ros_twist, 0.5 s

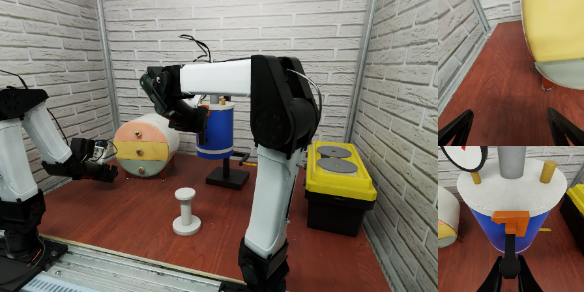R 292 -74 292, 87 -12 -48, -13 -99 0, 18. L 368 367 60, 85 26 -46, 19 -96 -19, 92. Camera -350 -300 462, 92 24 -32, 25 -97 0

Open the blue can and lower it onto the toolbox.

right_twist: {linear: {x: 0.000, y: 0.001, z: -0.001}, angular: {x: 0.00, y: 0.01, z: 0.00}}
right_gripper: {position: 0.000}
left_twist: {linear: {x: 0.000, y: 0.000, z: 0.000}, angular: {x: 0.00, y: 0.00, z: 0.00}}
left_gripper: {position: 0.092}
